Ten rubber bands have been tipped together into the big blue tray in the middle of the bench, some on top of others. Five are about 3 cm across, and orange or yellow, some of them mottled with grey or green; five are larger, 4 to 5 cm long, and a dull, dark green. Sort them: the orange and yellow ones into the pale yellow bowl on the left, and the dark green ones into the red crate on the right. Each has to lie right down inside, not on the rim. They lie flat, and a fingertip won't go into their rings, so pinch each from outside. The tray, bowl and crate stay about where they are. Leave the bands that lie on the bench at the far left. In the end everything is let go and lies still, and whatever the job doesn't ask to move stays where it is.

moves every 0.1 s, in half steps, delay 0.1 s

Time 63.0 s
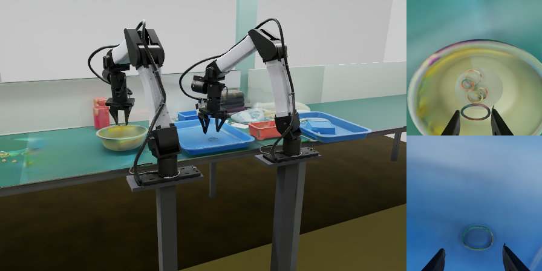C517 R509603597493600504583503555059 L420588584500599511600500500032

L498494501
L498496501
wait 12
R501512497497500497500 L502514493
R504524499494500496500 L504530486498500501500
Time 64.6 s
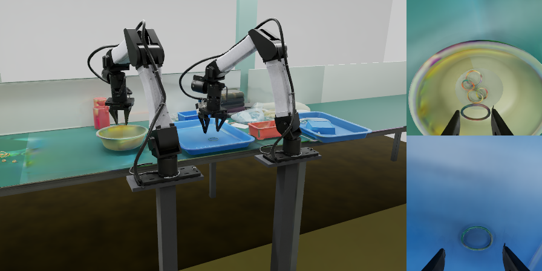C517 R509603597493600504583503555059 L420588584499599512600501500032

R505538496492500490500 L507554478
R510550492489500487500 L512570475492500496500
R510546492490500489500 L511570477492500496500
R508536493493500492500 L512568479492500496500
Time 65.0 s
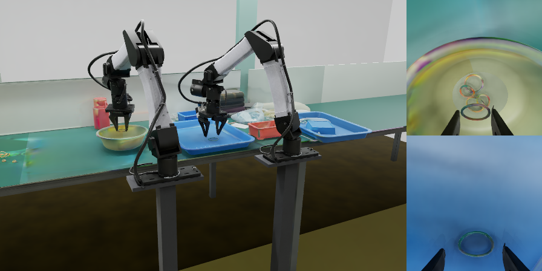C517 R510608596498600501583501555059 L420596583499599512600501500032

R505524496494500496500 L513560481492500496500
R505518496494500496500 L512554479490500495500
R505516496 L511544482490500495500
R503514497 L509538484490500495500
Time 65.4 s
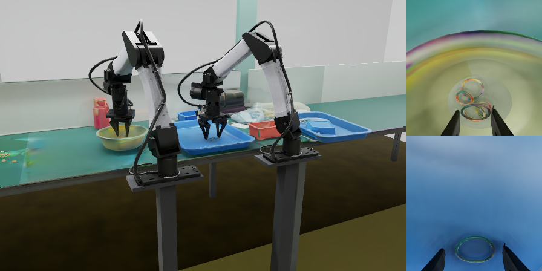C517 R510609596500600500583501555059 L420600582498599513600501500032

R503512497497500497495 L509536484490500495500
R503512497497500499495 L507536485490500495500
R502510499497500499491 L506534487492500494514
R502506499497500499491 L507534489492500494513
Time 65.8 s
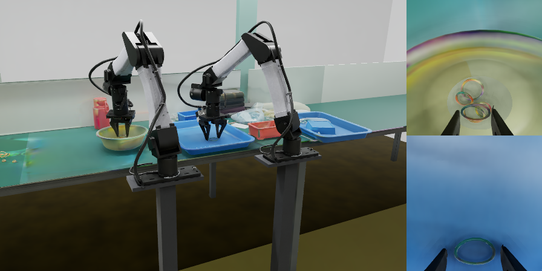C517 R510610596500600499583500555052 L421601582499599512600501500037

R502506499497500499491 L505528490492500496507
R502504499500500500491 L506520492495500498500
R502504499500500500491 L506518492
R503504497497500499491 L506520492495500498500
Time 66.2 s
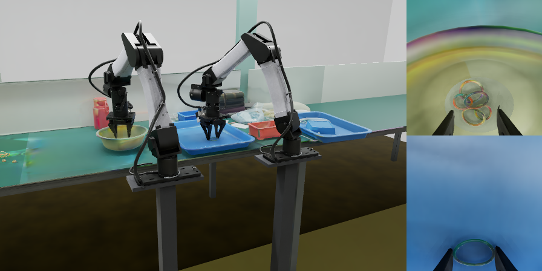C517 R511610596501600499583500555042 L421602582500599511600500501044

R503504497497500499495 L506520492495500498500
R501504497498500501495 L506516492
R499504498500498500495 L504510494
R501504496498498501506 L501504497
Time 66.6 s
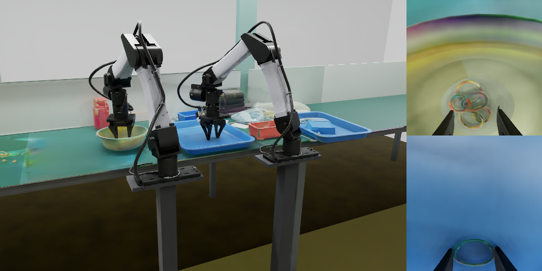C517 R511610596501600499583500555042 L421604581501600510600499501044

R503502497
R503502497
R501502496
R501502496
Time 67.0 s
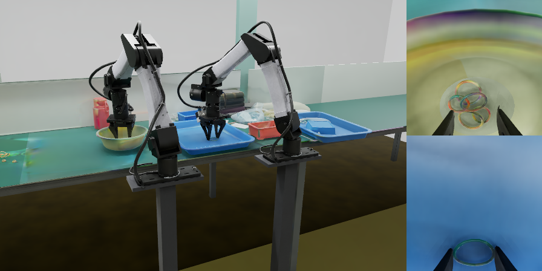C517 R511610596501600499583500556042 L421604581501600509600499501044

R497488499501500504500 L497488503503500501500
R494472502505500509500 L496474506506500504500
R488440508512500517500 L494444508511500509500
R483408512519502525500 L493412511519500513500
R498384524527502531500 L497378503517500511500
R519378531529504530500 L504354494513500508500
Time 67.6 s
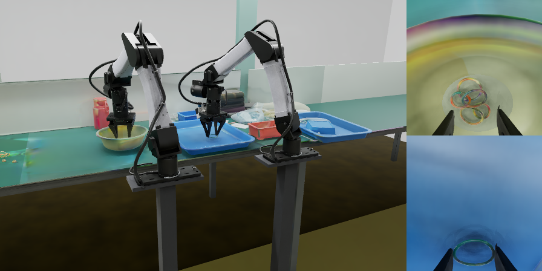C517 R509602596492600504583504556042 L422599580500599511600500501044

R561408536526506521500 L503354497508500506540
R595438544522508509500 L499358503506500504540
R626464546516506499500 L496382506503500503527
R639474548514504493500 L494404508505500502509
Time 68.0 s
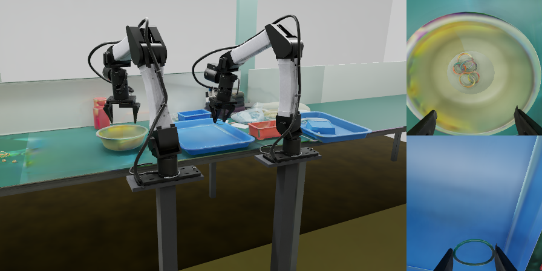C517 R522593602485598513585506552042 L424581577502600507600498501088

R651478548511500490500 L493438511506500504500
R658480543508498487500 L494464508506500504500
R653486541501496485500 L496478506
R645492535497492486500 L498480505
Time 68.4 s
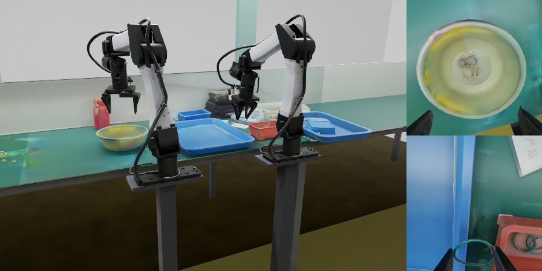C517 R548592610492599513588501547042 L423575578501600508600498501091

R627496531494490489500 L498480505
R612500530490488491500 L498480505
R579498526492488494500 L498484505
R554490528499490496500 L499488503
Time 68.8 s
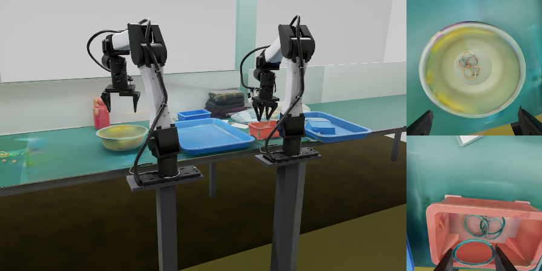C517 R568595613497600504588501547042 L423574578501600509600499501091

R529482522504492499500 L499492503
R515478518506494498500 L501494502
R507478514506496500500 L500496500
R505478515508500499500
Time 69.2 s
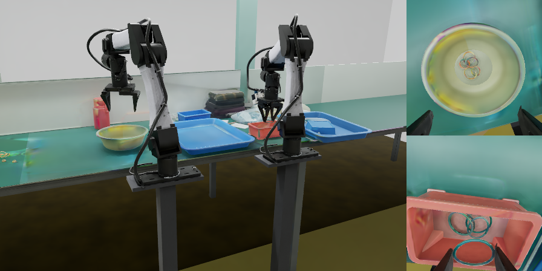C517 R571596614497600502586502551042 L423573578501600509600499501091

R505478515508502499500
R507478514508502497500
R506482513506502498500
R505486509
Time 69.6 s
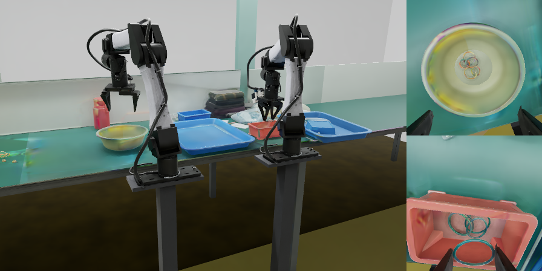C517 R571594615496600504586501551042 L423573578501600509600499501091

R506490504
R504494501
R503496501
R503496501
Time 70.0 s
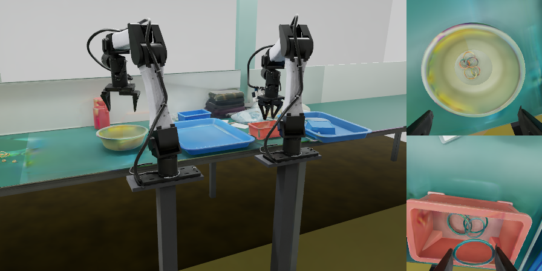C517 R571594615496600504586501551042 L423573578501600509600499501091

R503496501
R502496499
hold
hold
hold
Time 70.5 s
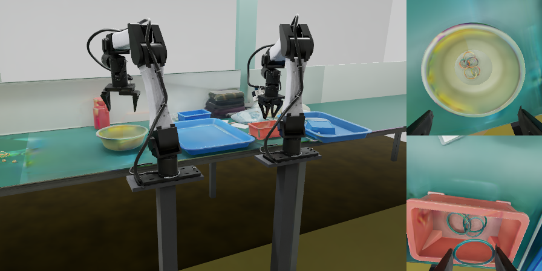C517 R571593616497600505586500551042 L423573578501600509600499501091

hold
R504504494
R509508489
R507512489
R504518486
R502532482494498500500
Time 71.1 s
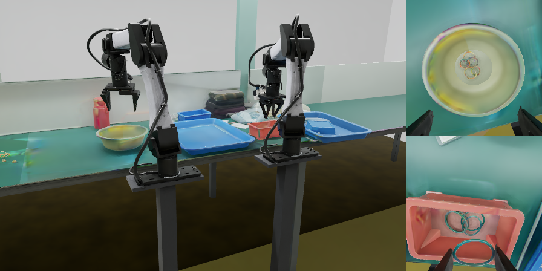C517 R572592615497600506587500550042 L423573578500600509600500501091

R501540483494498500500
R502552480494498500500
R501562478492500501500
R502564476489500499500
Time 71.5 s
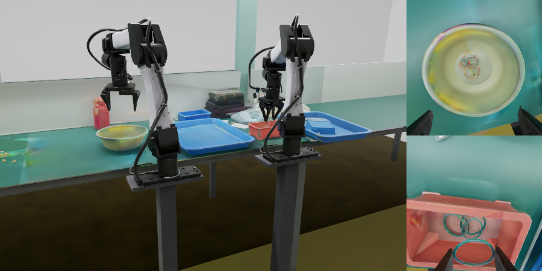C517 R572597615497600507586499550042 L423573578500600509600500501091

R502562476489500499500
R501554478487500500500
R501546478487500500500
R501538483489500499500
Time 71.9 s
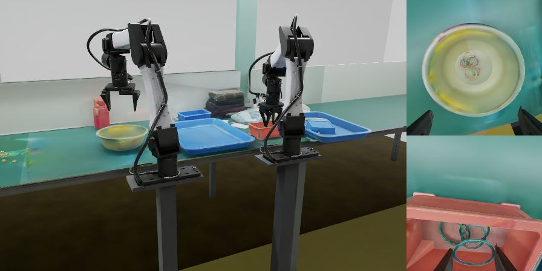C517 R572601614497600506586500550042 L423573578500600509600500501091

R501532483491500499500
R501530485491500499500
R501528485491500499500
R501528489491500499514
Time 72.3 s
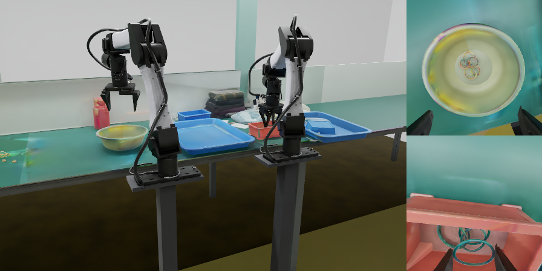C517 R572602614497600506586499550042 L423573578500600509600500501091

R499528492492500501513
R499522492492500501507
R500516494494500500500
R500514494
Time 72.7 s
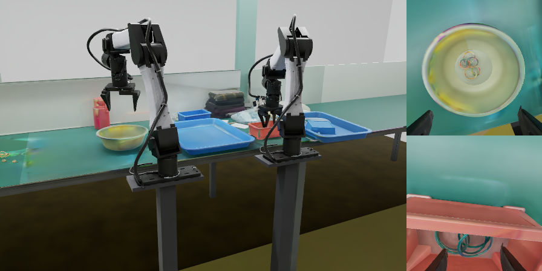C517 R572604614497600504586500550054 L423573578500600509600500501091

R500514494
R500512494
R500512494
R498510494
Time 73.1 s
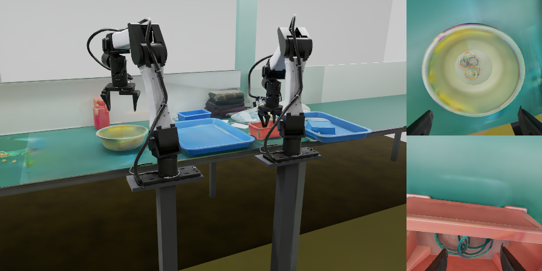C517 R572604614497600503586501550054 L423573578500600509600500501091

R499508496
R499506496
R499504496
R499502498
